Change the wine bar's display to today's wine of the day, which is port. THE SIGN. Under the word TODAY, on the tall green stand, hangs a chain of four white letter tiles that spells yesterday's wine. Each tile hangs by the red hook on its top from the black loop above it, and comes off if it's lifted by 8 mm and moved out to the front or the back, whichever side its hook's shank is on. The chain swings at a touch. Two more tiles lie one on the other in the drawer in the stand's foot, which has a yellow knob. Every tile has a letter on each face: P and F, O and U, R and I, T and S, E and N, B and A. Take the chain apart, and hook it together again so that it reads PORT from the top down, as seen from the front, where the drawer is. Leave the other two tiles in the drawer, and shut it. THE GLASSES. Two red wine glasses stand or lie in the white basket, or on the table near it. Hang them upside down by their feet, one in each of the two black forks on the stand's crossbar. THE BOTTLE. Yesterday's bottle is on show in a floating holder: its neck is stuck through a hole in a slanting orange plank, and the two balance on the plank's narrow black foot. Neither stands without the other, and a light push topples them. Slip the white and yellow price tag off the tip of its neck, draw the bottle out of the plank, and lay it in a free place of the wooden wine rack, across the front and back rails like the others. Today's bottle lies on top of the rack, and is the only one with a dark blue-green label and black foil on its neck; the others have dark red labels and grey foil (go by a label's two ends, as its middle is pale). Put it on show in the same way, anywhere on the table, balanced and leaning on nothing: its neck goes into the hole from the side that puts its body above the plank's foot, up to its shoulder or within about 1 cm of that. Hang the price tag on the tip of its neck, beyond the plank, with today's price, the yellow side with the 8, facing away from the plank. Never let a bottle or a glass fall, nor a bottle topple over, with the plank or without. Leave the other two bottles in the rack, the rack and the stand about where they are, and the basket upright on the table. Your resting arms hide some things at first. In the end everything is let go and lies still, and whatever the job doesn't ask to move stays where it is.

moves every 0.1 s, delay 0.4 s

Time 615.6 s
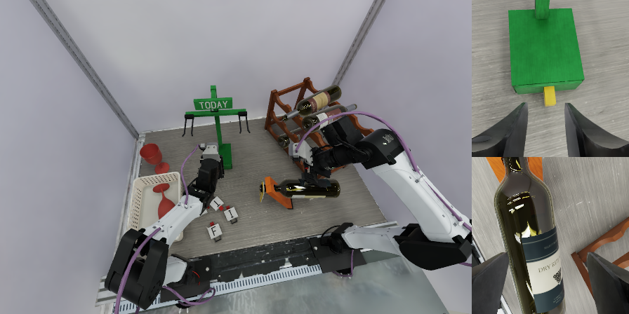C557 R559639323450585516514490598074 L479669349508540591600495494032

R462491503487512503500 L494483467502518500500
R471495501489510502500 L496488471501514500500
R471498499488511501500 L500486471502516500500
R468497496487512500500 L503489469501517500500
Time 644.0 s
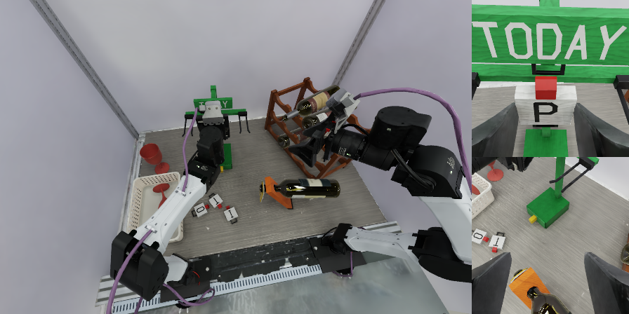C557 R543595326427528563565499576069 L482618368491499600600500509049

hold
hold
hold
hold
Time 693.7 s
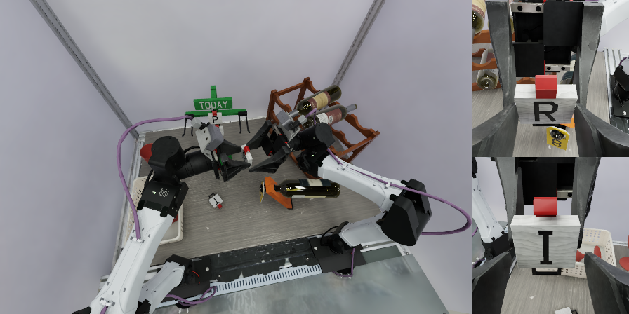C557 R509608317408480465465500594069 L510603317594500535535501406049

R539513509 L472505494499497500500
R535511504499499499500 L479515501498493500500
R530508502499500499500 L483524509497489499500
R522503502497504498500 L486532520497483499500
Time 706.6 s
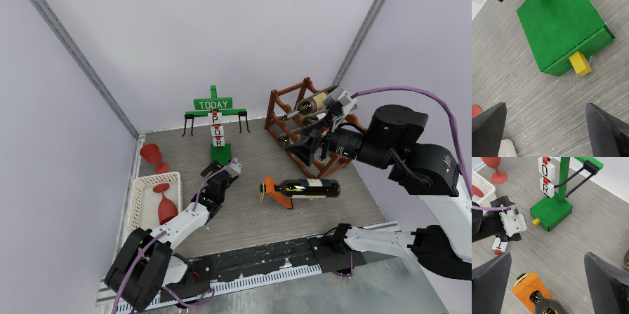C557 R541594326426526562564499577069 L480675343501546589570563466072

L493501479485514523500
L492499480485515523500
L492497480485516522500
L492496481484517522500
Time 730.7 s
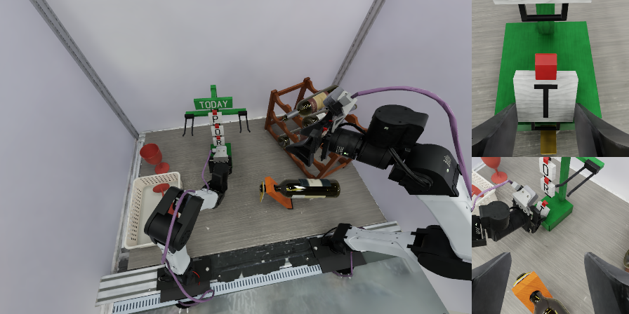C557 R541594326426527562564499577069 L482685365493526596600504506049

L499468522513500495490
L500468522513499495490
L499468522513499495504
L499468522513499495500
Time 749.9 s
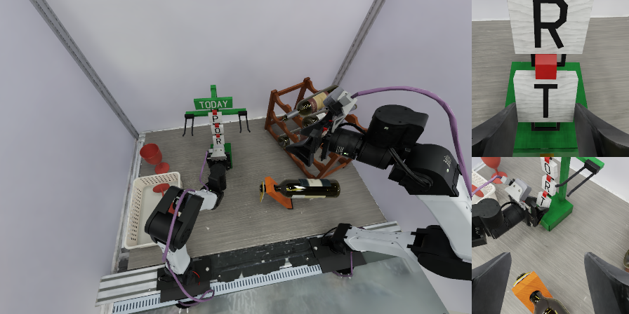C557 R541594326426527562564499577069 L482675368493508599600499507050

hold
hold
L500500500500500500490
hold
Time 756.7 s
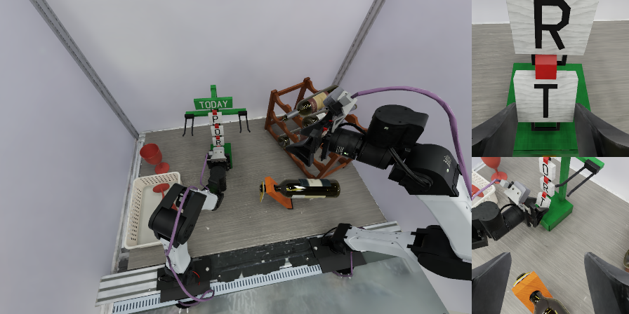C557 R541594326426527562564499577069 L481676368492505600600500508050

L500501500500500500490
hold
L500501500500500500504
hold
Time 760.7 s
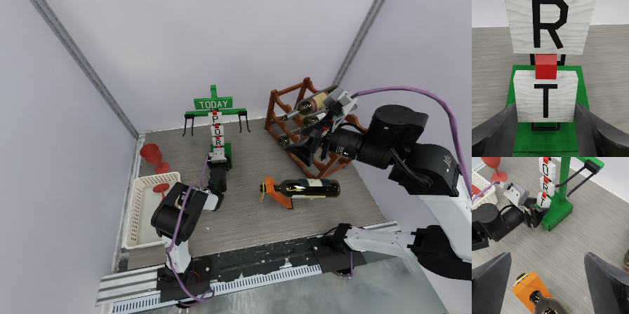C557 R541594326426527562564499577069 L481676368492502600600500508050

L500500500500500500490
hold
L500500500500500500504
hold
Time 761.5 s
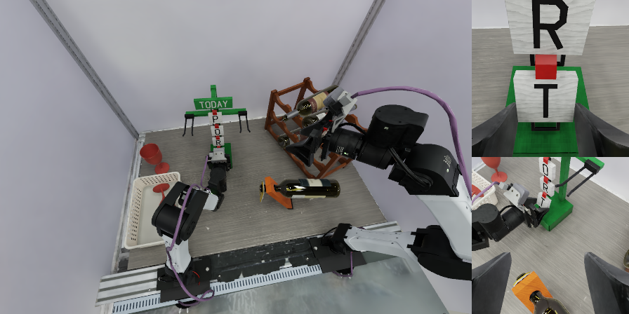C557 R541594326426527562564499577069 L481676368492501600600500508050

hold
hold
L500500500500500500490
hold
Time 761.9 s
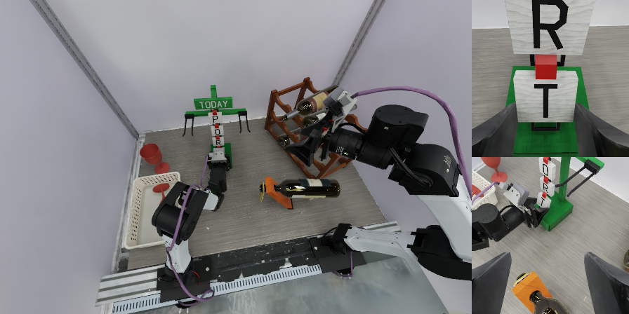C557 R541594326426527562564499577069 L481676368492501600600499508050

L500500500500500500504
hold
hold
L500500500500500500490
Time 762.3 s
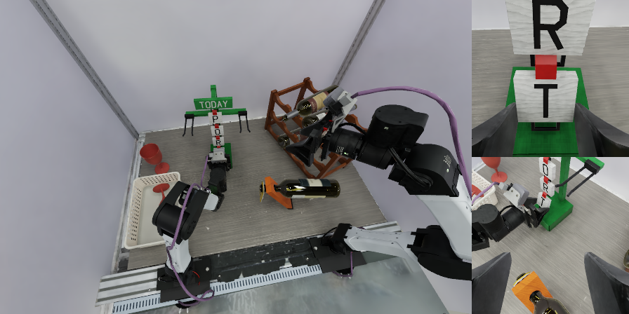C557 R541594326426527562564499577069 L481676368492500600600499508050

hold
L500500500501500500504
hold
hold
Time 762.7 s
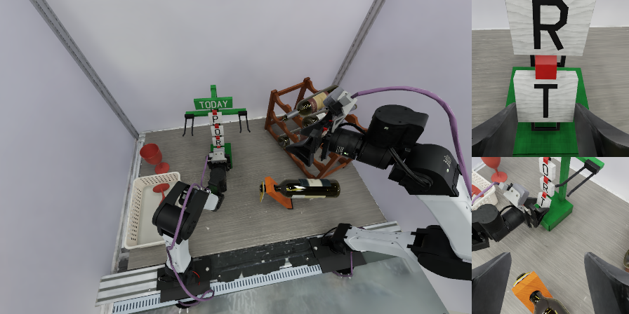C557 R541594326426527562564499577069 L481676368492500600600499508050

L500500500500500501490
hold
L500500500500500500504
hold
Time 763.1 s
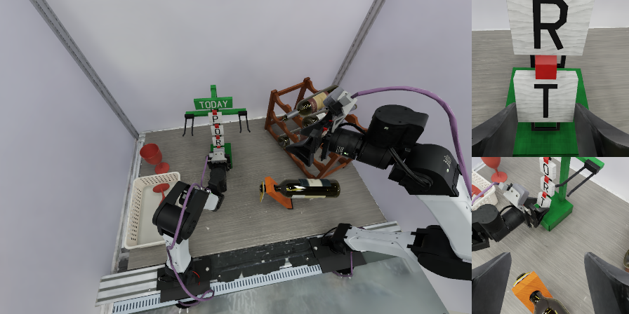C557 R541594326426527562564499577069 L481676368492499600600499508050

hold
L500500500500500500490
hold
L500500500500500500504
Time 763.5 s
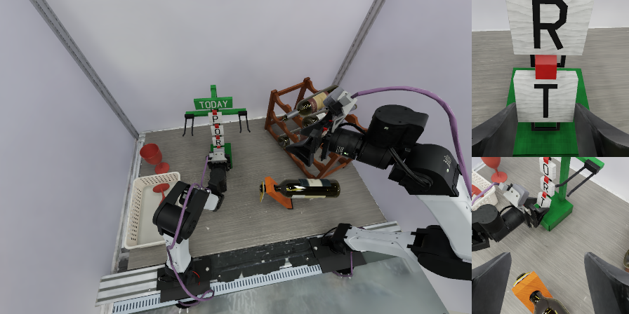C557 R541594326426527562564499577069 L481676368492499600600500508050

hold
hold
L500501500501500500490
hold
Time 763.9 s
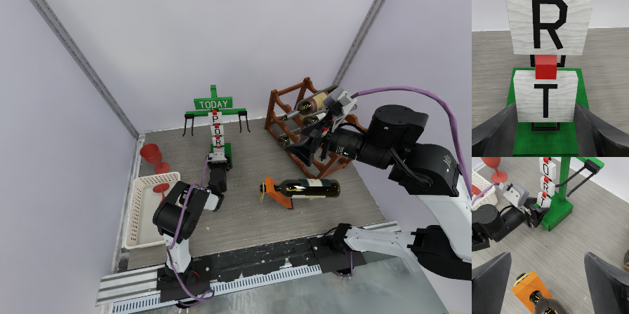C557 R541594326426527562564499577069 L481676368492499600600500508049

L500501500501500500504
hold
hold
L500499500500500500490
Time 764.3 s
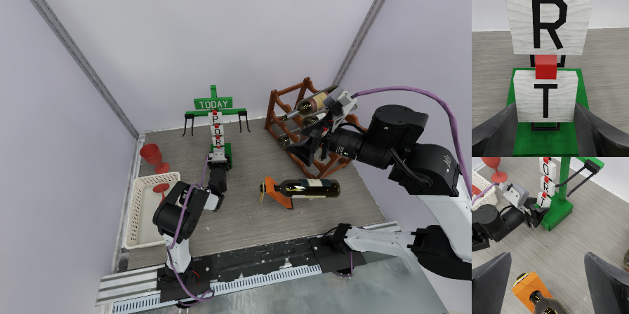C557 R541594326426527562564499577069 L481676368492499600600500508049

hold
L500500500500500500504
hold
hold
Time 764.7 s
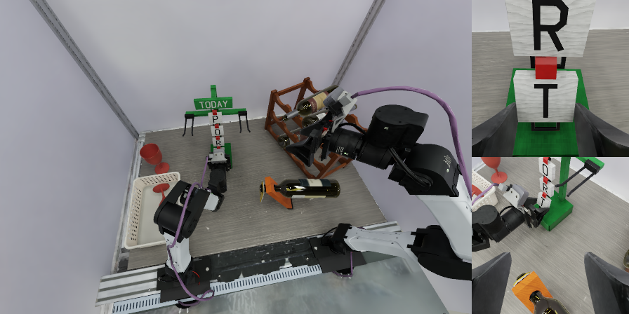C557 R541594326426527562564499577069 L481676368492498600600500508050

L500500500500500500490
hold
L500500500500499500504
hold
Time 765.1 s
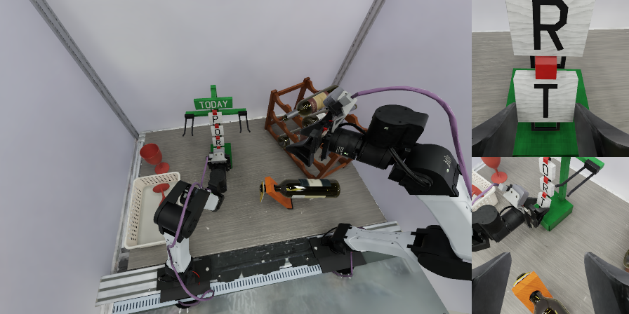C557 R541594326426527562564499577069 L481676368492498600600500508050

hold
L500500500501500500490
hold
L501500500501500500504
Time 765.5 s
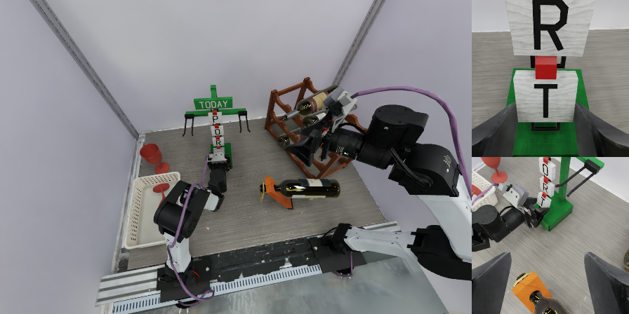C557 R541594326426527562564499577069 L481676368492498600600500508050

hold
hold
L501500500500500500490
hold
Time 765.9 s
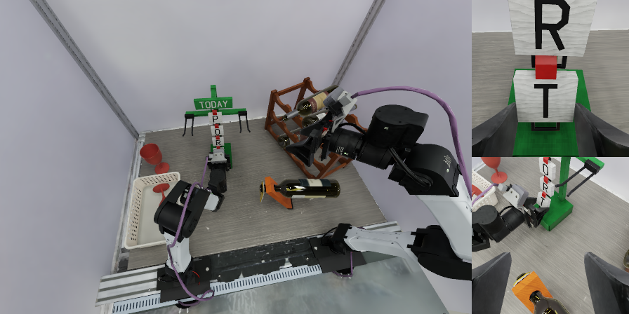C557 R541594326426527562564499577069 L481676368491498600600500509049

L500500500500500500504
hold
hold
L500500500500500500490
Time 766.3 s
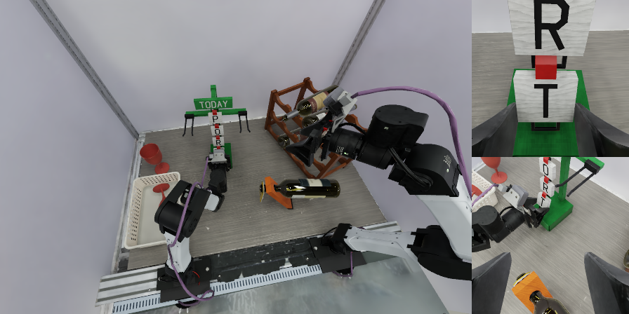C557 R541594326426527562564499577069 L481676368491498600600500509049

hold
L500500500501500500504
hold
hold
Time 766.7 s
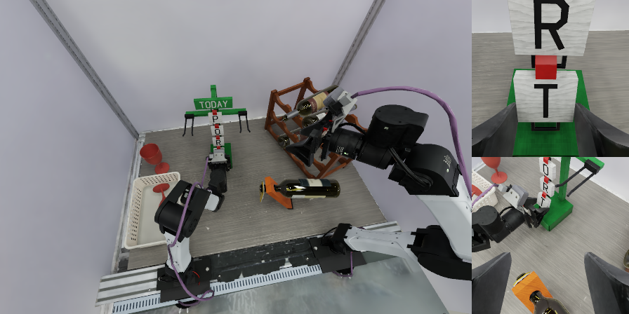C557 R541594326426527562564499577069 L481676368491498600600500509050

L500500500500500500490
hold
L500500500500500500504
hold
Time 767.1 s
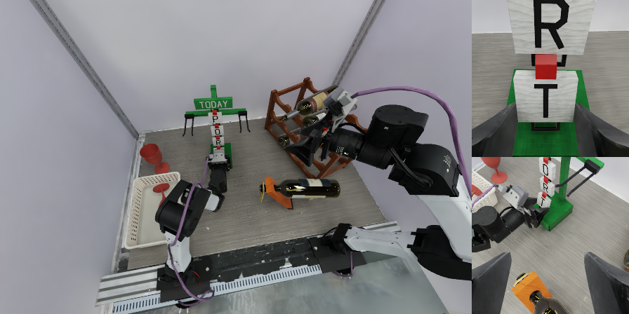C557 R541594326426527562564499577069 L481676368491497600600500509050

hold
L500500500501500500490
hold
L500500500501500500504
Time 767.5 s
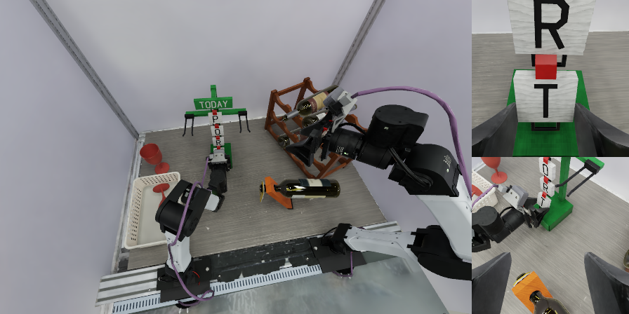C557 R541594326426527562564499577069 L481676368491497600600500509049

hold
hold
L500500500500500500490
hold
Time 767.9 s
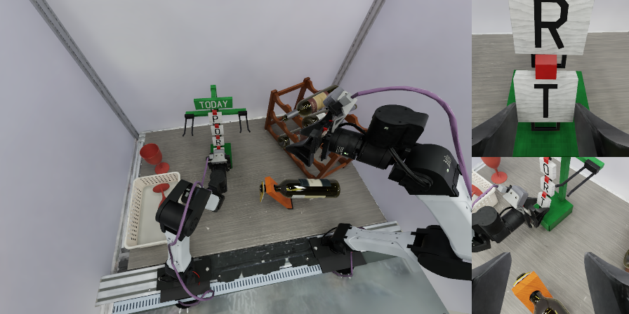C557 R541594326426527562564499577069 L481676368491496600600500509049

L500501500500500500504
hold
hold
L500500500500500501490
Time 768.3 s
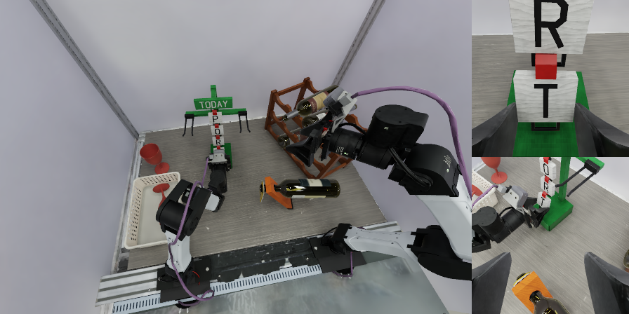C557 R541594326426527562564499577069 L481676368491496600600500509049

hold
L500500500500500500504
hold
hold
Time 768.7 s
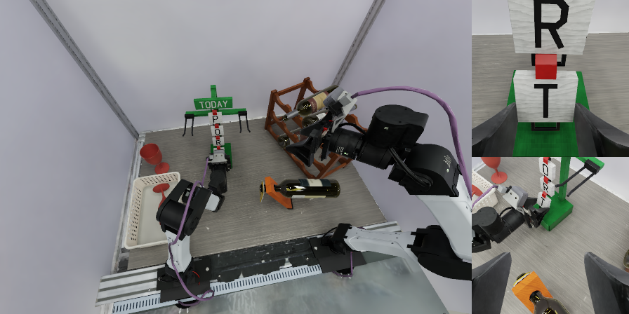C557 R541594326426527562564499577069 L481676368491496600600500509050

L500500500501500500490
hold
L500500500501500500504
hold
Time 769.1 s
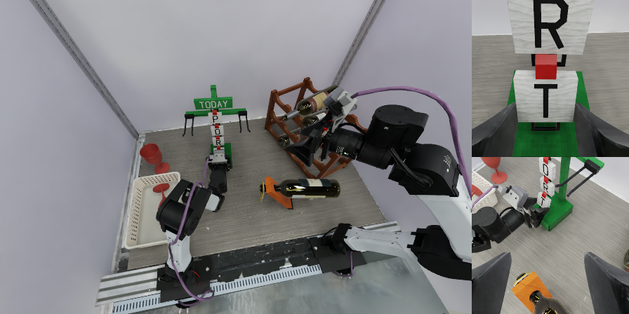C557 R541594326426527562564499577069 L481676368491496600600500509050

hold
L500500500500500500490
hold
L500500500500500500504
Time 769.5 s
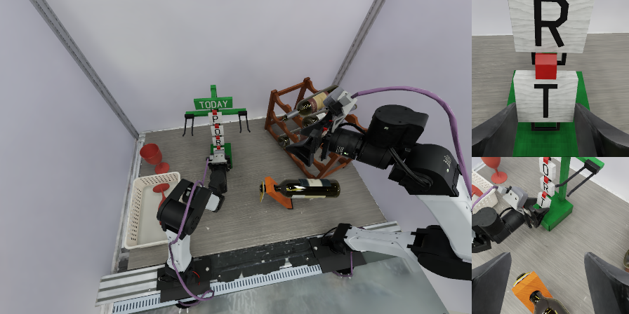C557 R541594326426527562564499577069 L481676368491495599600500509050

hold
hold
L500500500500500500490
hold
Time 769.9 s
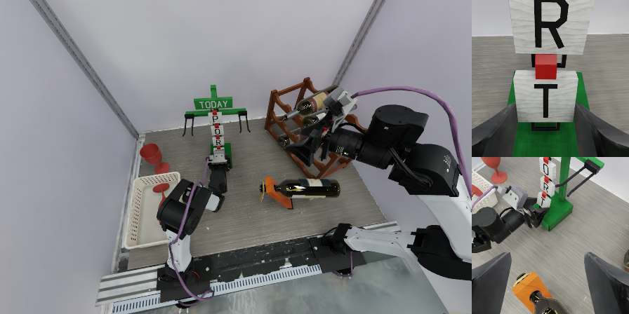C557 R541594326426527562564499577069 L481676368491495599600500509049

L500500501500500500504
hold
hold
L500500500501500500490
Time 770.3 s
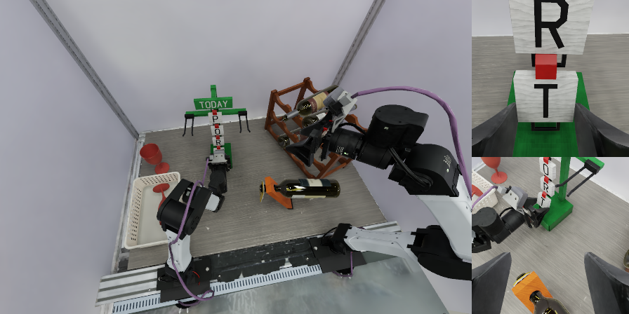C557 R541594326426527562564499577069 L481676368491495599600500509049

hold
L500500500501500500504
hold
hold
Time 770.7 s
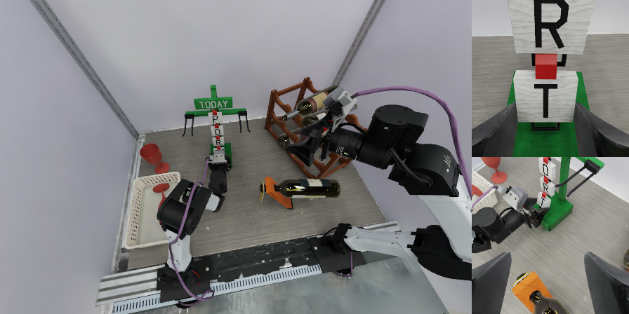C557 R541594326426527562564499577069 L481676368491495599600500509050

L500500500500500500490
hold
L500500500500500500504
hold
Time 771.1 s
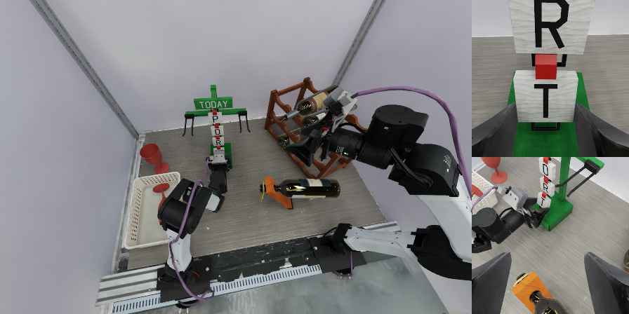C557 R541594326426527562564499577069 L481676368491494599600500509050

hold
L500500500500500500490
hold
L500500500500500500504
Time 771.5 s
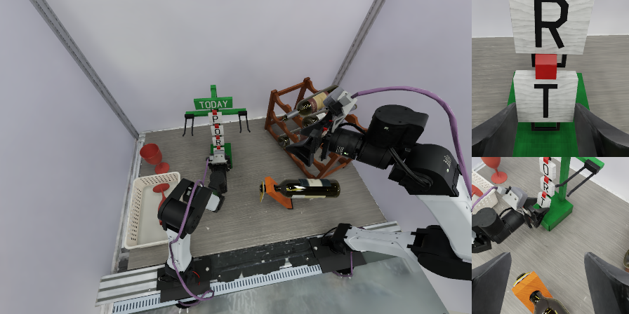C557 R541594326426527562564499577069 L481676368491494599600500509049

hold
hold
L500500500501500500490
hold
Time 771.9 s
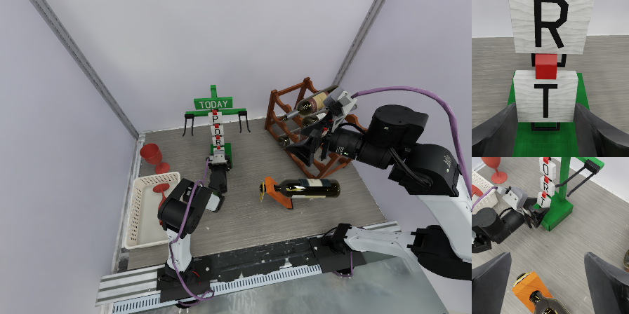C557 R541594326426527562564499577069 L481676368491494599600500509049

L500500500501500500504
hold
hold
L500500501500500500490
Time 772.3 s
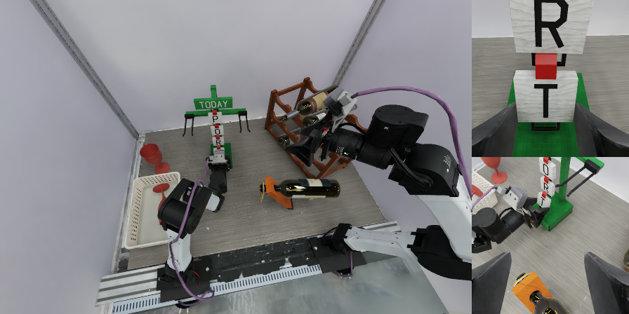C557 R541594326426527562564499577069 L481676368491493599600500509050

hold
L500501501500500500504
L500501502
L500500502
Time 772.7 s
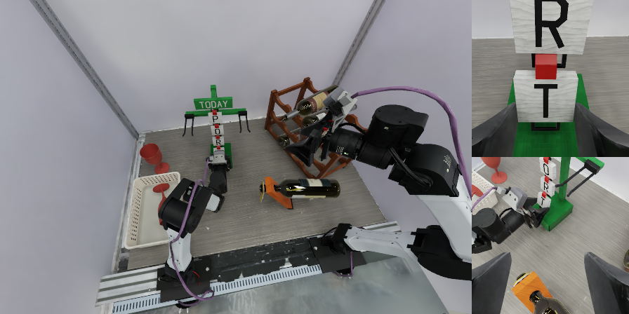C557 R541594326426527562564499577069 L481676368491493599600500509049

L500499502500500500490
L500498503
L500497503500500500504
L500498503
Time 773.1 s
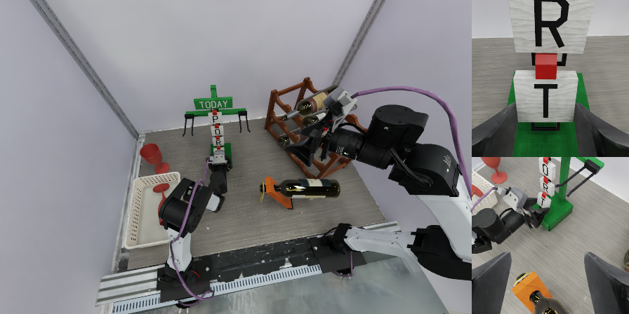C557 R541594326426527562564499577069 L481676368491493599600500509050

L500497504
L500498504500500500490
L501498504
L501499503500500500504
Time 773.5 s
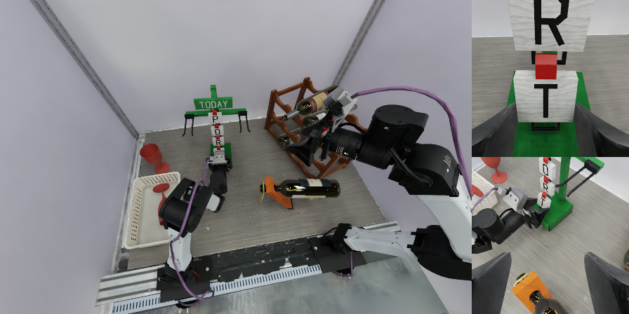C557 R541594326426527562564499577069 L481676368491493599600500509050

L501499504
L501500504
L501500504500500500490
L501501504
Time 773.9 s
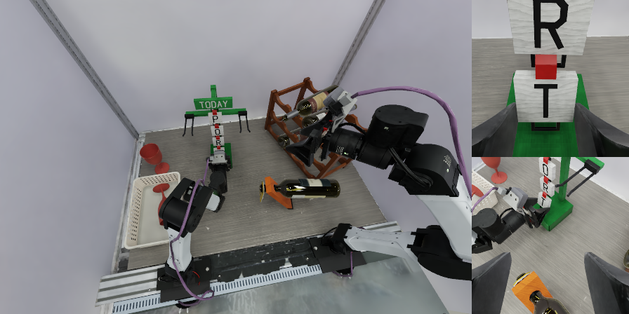C557 R541594326426527562564499577069 L481676369491493599600500509049

L501501504499500501504
L500500504
L500500504
L500500503500500500490
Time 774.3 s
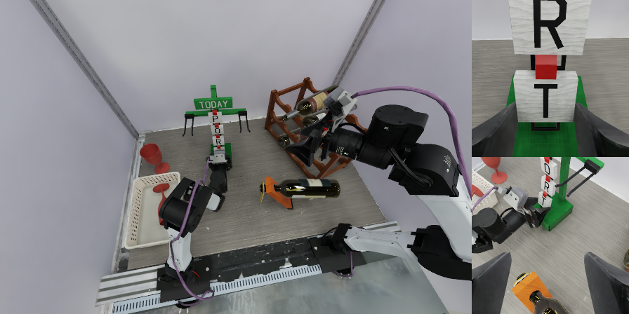C557 R541594326426527562564499577069 L482676369491493599600499509049

L499501503
L499502502499500500504
L499501502
L499500502
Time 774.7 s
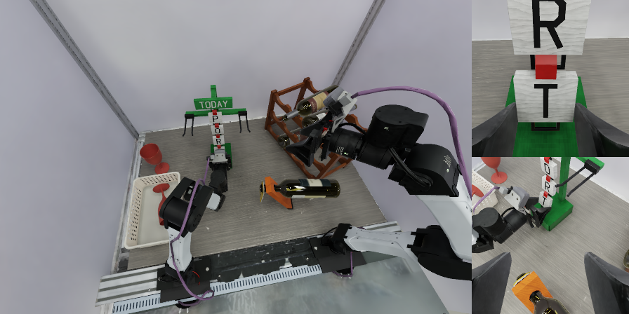C557 R541594326426527562564499577069 L482675370491493599600500509049

L499499502500500500490
L499499502
L499499502501500500504
L499499502
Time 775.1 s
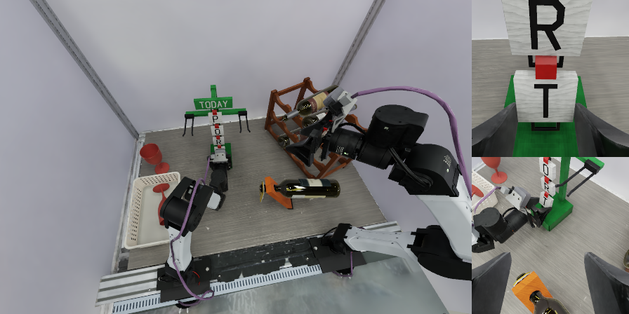C557 R541594326426527562564499577069 L482676370491494599600500509050

hold
L500499501501501500490
hold
L501498500501501500504
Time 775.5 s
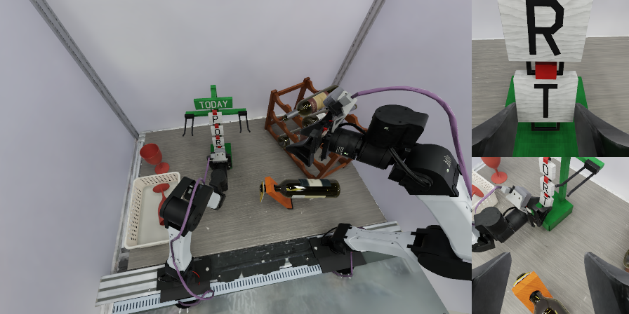C557 R541594326426527562564499577069 L482676371491494599600500509049

L500498500
L500498500
L500498500501500499490
L500498500
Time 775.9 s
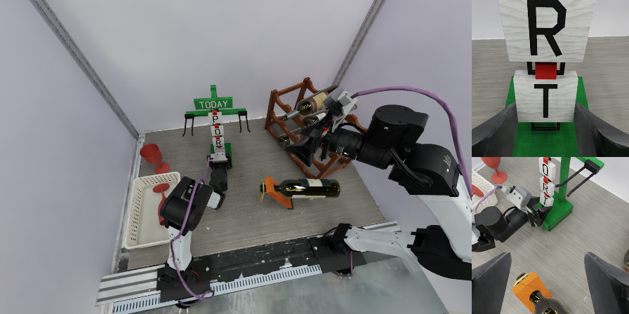C557 R541594326426527562564499577069 L482676371491494599600501509049

L500498500501500499504
hold
hold
L500499500500500500490
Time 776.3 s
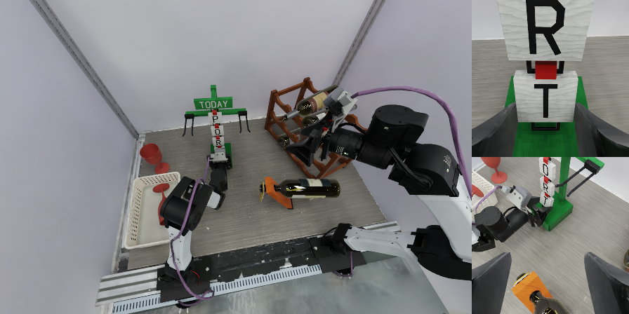C557 R541594326426527562564499577069 L482676371492493599600501508049

L500502498
L501504497500500500504
L501507496
L501509495
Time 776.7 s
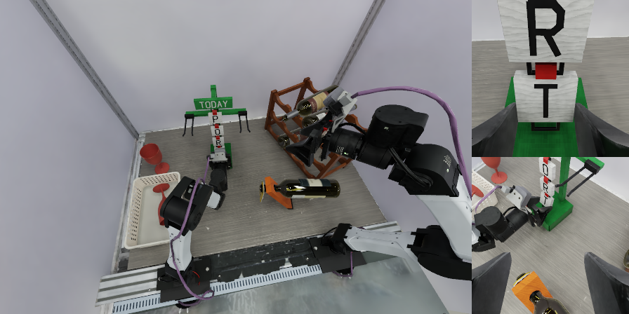C557 R541594326426527562564499577069 L482676371492493599600500508050

L501508495499500500490
L501507495
L501506495499500500504
L501506495
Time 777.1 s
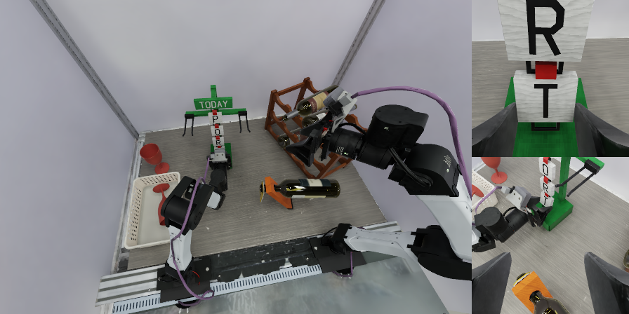C557 R541594326426527562564499577069 L482677371492492599600500508050

L501507495
L501507495497500501490
L501507495
L500507495497500501504
